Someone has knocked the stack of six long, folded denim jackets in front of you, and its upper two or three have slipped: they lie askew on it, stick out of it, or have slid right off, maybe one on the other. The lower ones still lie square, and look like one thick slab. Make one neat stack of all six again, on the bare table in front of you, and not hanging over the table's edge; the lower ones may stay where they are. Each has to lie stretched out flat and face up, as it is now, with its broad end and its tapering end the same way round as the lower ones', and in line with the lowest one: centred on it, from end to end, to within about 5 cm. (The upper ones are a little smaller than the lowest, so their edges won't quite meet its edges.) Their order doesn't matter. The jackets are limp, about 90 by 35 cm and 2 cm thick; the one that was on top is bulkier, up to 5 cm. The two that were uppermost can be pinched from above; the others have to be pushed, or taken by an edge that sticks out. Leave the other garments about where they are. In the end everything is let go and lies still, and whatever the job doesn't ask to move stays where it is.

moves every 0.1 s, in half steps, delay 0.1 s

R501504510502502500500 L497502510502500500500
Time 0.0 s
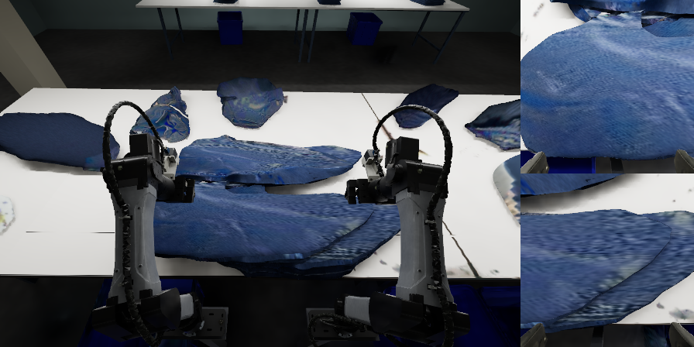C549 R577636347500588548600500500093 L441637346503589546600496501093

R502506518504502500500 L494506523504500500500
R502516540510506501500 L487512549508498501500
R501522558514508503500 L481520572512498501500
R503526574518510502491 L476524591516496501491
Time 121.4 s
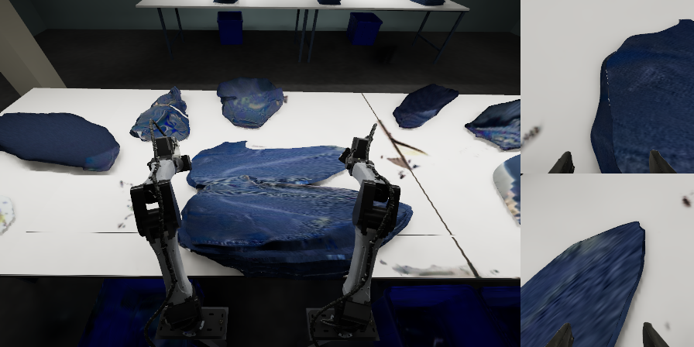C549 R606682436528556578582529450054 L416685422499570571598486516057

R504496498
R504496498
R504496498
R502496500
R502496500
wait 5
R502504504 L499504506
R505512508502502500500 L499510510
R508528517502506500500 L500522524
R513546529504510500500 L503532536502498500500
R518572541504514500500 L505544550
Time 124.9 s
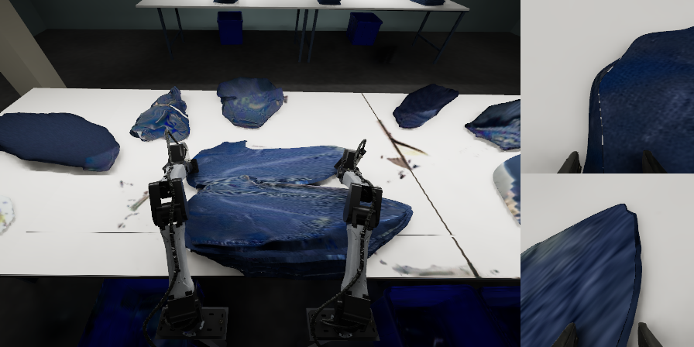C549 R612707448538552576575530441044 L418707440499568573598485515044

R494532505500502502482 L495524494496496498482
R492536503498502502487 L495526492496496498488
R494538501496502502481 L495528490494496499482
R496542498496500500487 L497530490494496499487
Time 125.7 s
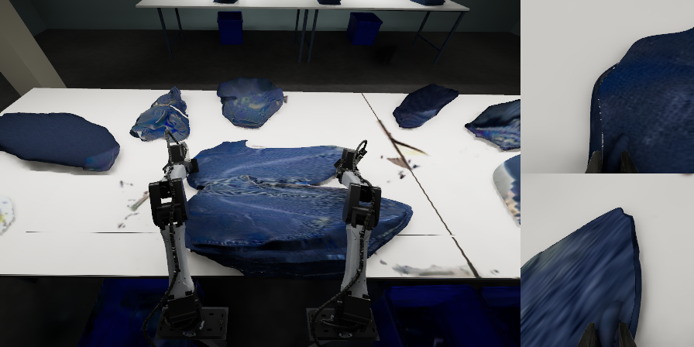C549 R612706449541550576571535439019 L417707440499567574598486514016

R494542499491492495490 L497526490494496499485
R494538499491492495490 L497528490494494499490
R494534497491492495490 L495524490494494499487
R494532497491492495490 L495522490494494501487
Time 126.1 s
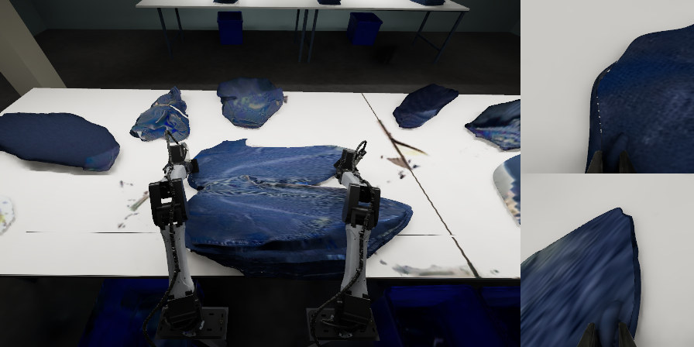C549 R612708449541550576571535439018 L418707441500567574598485514014

R493532495489492495490 L495522490494494501487
R493532495489492495490 L495522490494494501490
R493532495489492495490 L495520490494494501490
R493532495489492495490 L495520490494494501490
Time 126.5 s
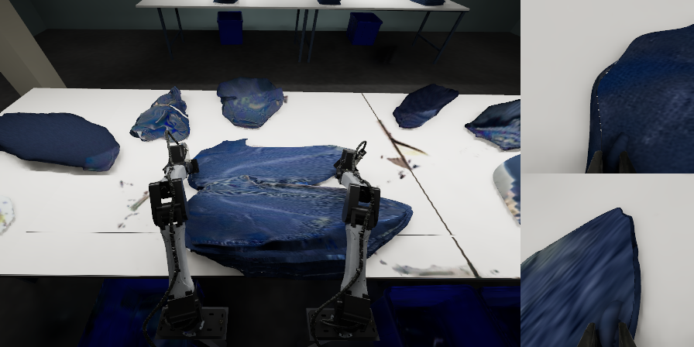C549 R612708449541550576571535439018 L418707441500567574598484514014

R493532495489492495490 L495520490494494501490
R493530495489492495490 L495520490494494501490
R493530495489492495490 L495520490494494501490
R493532495489492495490 L495520490494494501490
R493532495489492495490 L495520490494494501490
R493530495489492495490 L495520490494494501490
R493526493489492495490 L495518488492494501490
R493522493489492493490 L495516486490494503490
R493510493489492491490 L497506488490494505490
R491500491489494487490 L499498488489494507490
R489482491489494485490 L501482490489494511490
R487464493488494481490 L501466492487492515490
R485440491492494477490 L504446496490492519490
R485424489494494474490 L506426499494492523490
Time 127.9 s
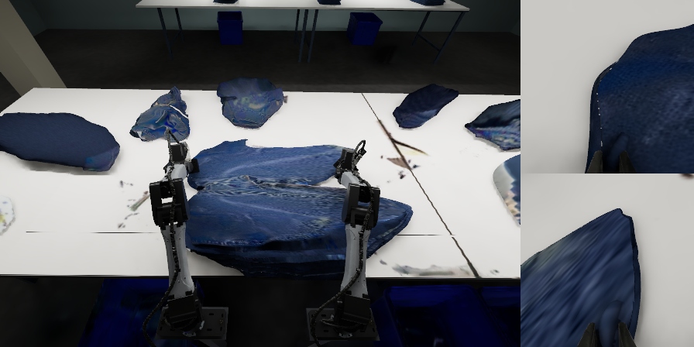C549 R612706449543549576572533439018 L418706440498569573598488514014

R481408486495494472490 L508408503498492526490
R478396482497496472490 L509386507505492530490
R476384478498496474490 L511364509509490531490
R472374479500494474490 L513346511513488531490
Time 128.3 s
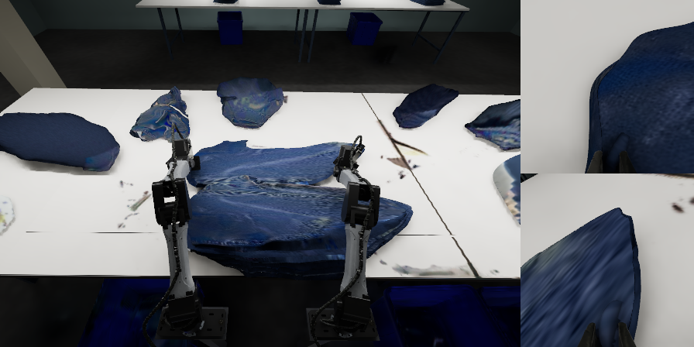C549 R611698449549543576575523438018 L419702441490570571599500513014

R474392482500494482490 L511356507514488523490
R470386483502494484490 L509344509518488522490
R466382481504494484485 L509340509520488524490
R470396483503496490485 L505358510520488518490
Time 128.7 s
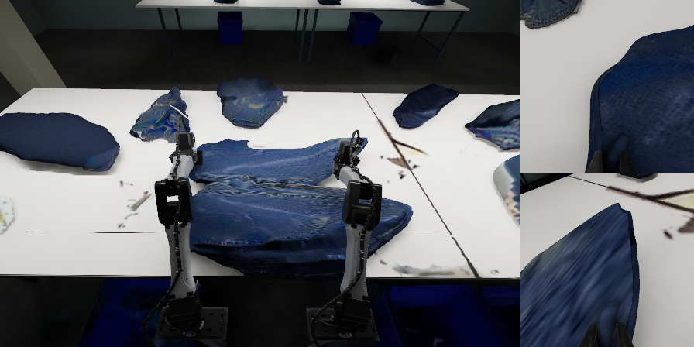C549 R610689447553537576578515439015 L421693443484568571599511512014

R472384477505496491486 L505342508524488518490
R473374472505496491490 L505328506528486516490
R477386472506496495490 L500340504527486514490
R482396478508498497490 L496354500525486510490
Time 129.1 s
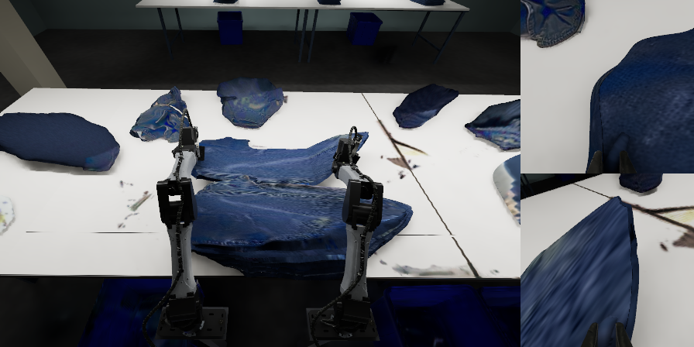C549 R608682445553535577580509441014 L423686444480566573598519510014

R487386471508498501490 L489342495527484508490
R491398473508500503490 L486354495527484506490
R492374463510500503490 L485328493531484507490
R493378467512502503490 L481338492531484505490
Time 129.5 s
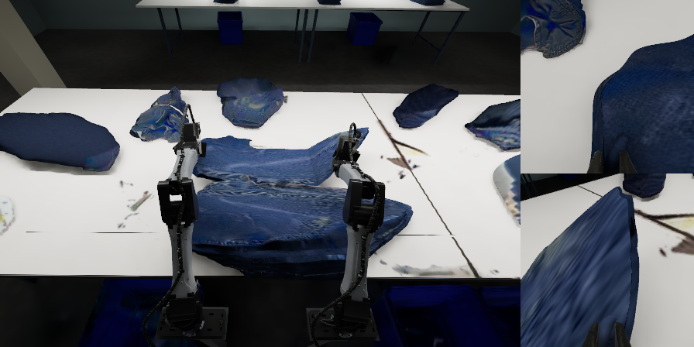C549 R606679444552535578582506442013 L426680444479564574597521510014

R497386470512504503490 L479348492529484505490
R500392478514504503490 L477360492529484505490
R503370468518504502490 L477336488531484505490
R503370468518504504490 L475338488531484505490
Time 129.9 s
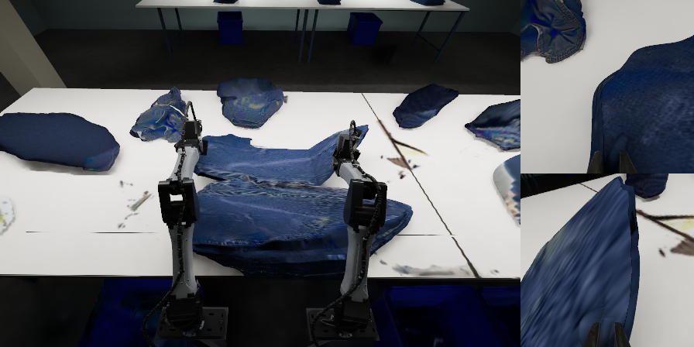C549 R604676442551536578582505444012 L427677444479563575597522509014

R501372470518504504490 L475340488531484505490
R502378476518504502490 L471350489529484505490
R502392478518506504490 L469358491528484503490
R502398480518506504490 L467362491528484503490
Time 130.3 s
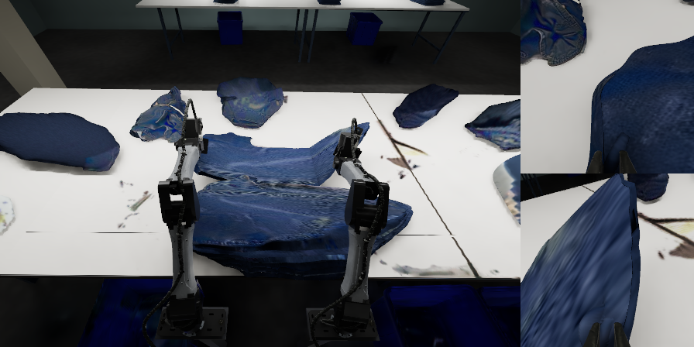C549 R604673441550536578583505444012 L428674444479562575597522510014

R503368466518506502490 L468332485533484505490
R503370468518506502490 L469338487533486507490
R505384471518506502490 L467354491531486507490
R509388465516506501490 L462352483529486509490
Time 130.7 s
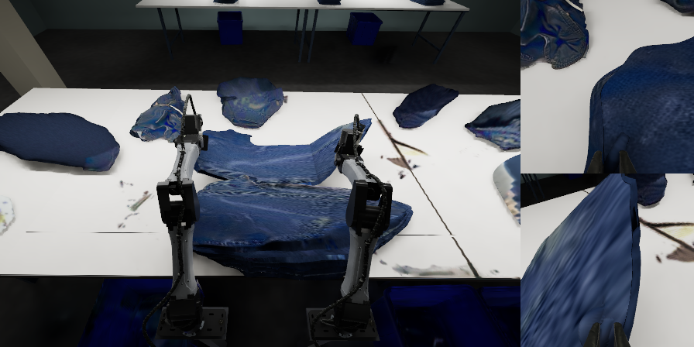C549 R603665439550535579583507445012 L430667442479561576597520511014

R514390455514506501490 L461340473527488510490
R516400456512506501490 L462344475527488510490
R517408464512506499490 L460356478527488512490
R520400456512506497490 L461350468527488512490
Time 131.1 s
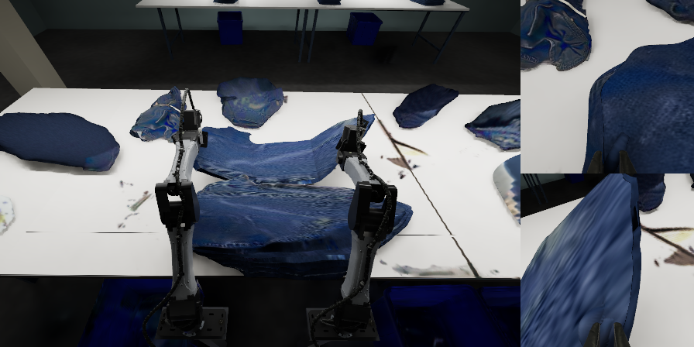C549 R602658436549534580583509445012 L430661440479561576597519512014

R524418460510506495490 L459362474525490512490
R527402443508506495490 L460348458523490512490
R530406451510506495490 L456362464523490512490
R533400445509508493490 L460352458523490514490
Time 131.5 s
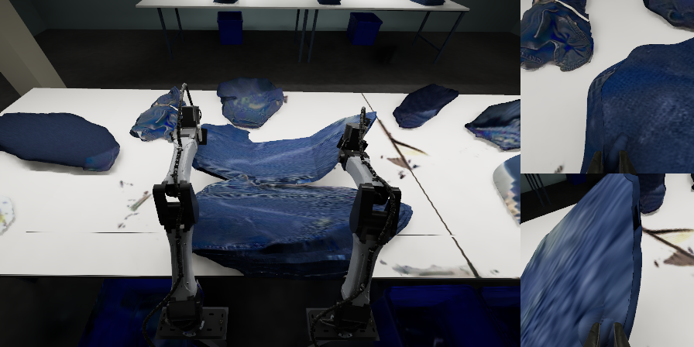C549 R601654433548534581583511446012 L431655437479561577597518513014

R536414452507508491490 L457362466523490514490
R541412446505510489490 L458354458524492516490
R542418452505510489490 L456364464524492516490
R546416452507510487490 L457358468526492516490
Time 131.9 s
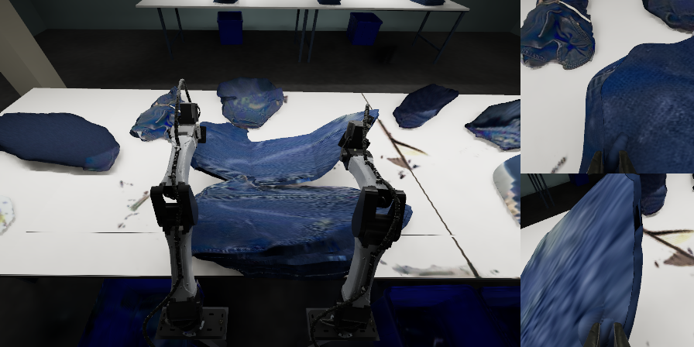C549 R600650430547534582584513447012 L432651434479561576598517514014

R548412451509512487490 L457356472530492517490
R548416455509512487490 L456366478530492517490
R548422459509512487490 L456374482528492517490
R549428463507512487490 L454382484528492516490
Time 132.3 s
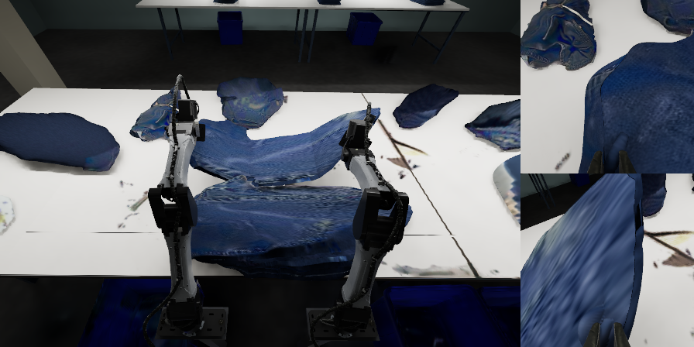C549 R599647428546534582584514447012 L432646432479561577598517514014

R549432463507512487490 L455388486528492516490
R549434465507512487490 L455390486526492516490
R549432465507512487490 L455390486528492516490
R547436467507512487490 L455394488526492516490
